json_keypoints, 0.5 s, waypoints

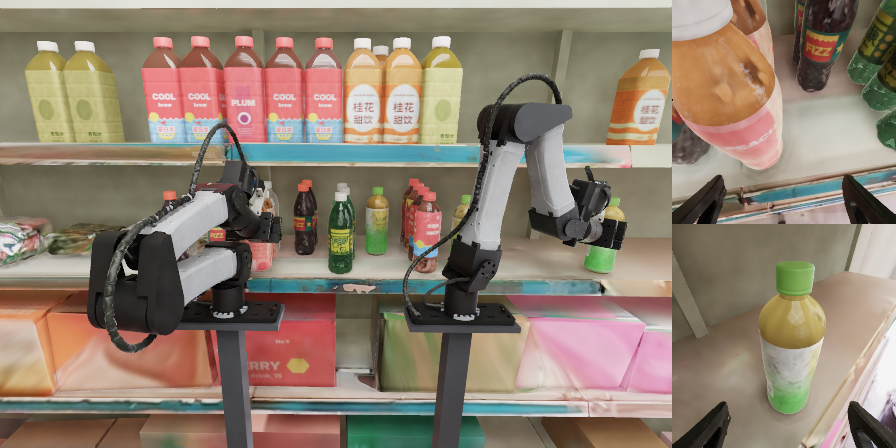R 210 -620 127, 66 -71 -24, -73 -68 2, 86. L 193 200 114, 82 -13 -56, -14 -99 2, 85. Camera -654 8 391, 96 1 -28, 1 -100 0
{"right": {"points": [130.9, -534.3, 155.0, 248.8, -583.6, 125.2, 171.6, -656.0, 127.8]}, "left": {"points": [94.6, 215.8, 180.7, 185.5, 148.0, 115.1, 200.6, 252.3, 112.8]}}

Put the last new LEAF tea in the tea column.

{"right": {"points": [130.9, -534.3, 154.9, 248.8, -583.5, 125.2, 171.6, -656.1, 127.9]}, "left": {"points": [84.9, 320.8, 171.3, 195.8, 259.3, 137.8, 207.1, 363.7, 150.8]}}
